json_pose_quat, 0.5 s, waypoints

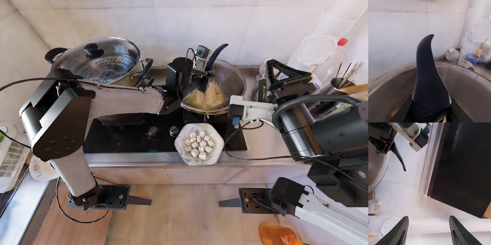R 242 -196 361, 97 19 14, -18 21 96, 61. L 432 -89 227, 79 -60 -13, -61 -79 -1, 40. Camera -25 -9 569, 53 2 -85, 2 -100 -1
{"right": {"position": [0.242, -0.196, 0.361], "rotation": [0.550, 0.351, 0.552, 0.519], "gripper": 0.061}, "left": {"position": [0.432, -0.089, 0.227], "rotation": [0.207, 0.712, -0.245, 0.624], "gripper": 0.040}}

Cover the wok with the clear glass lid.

{"right": {"rotation": [0.549, 0.352, 0.552, 0.520], "gripper": 0.060}, "left": {"position": [0.430, -0.089, 0.203], "rotation": [0.208, 0.714, -0.246, 0.621], "gripper": 0.000}}
